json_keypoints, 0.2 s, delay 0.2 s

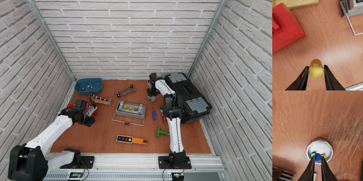R 508 -200 51, 23 5 -97, 21 -98 0, 15. L 243 253 99, 31 -12 -94, -42 -91 -2, 30. Camera -123 -59 886, 64 0 -77, 0 -100 1
{"right": {"points": [480.3, -205.9, 167.8, 504.3, -182.4, 51.3, 511.7, -216.9, 51.2]}, "left": {"points": [205.8, 268.4, 211.9, 233.0, 230.8, 98.5, 253.9, 276.1, 99.4]}}

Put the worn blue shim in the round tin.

{"right": {"points": [488.8, -210.5, 164.9, 516.9, -189.9, 48.9, 522.8, -220.9, 49.2]}, "left": {"points": [205.4, 269.1, 202.4, 230.8, 235.7, 88.3, 247.0, 270.8, 88.2]}}
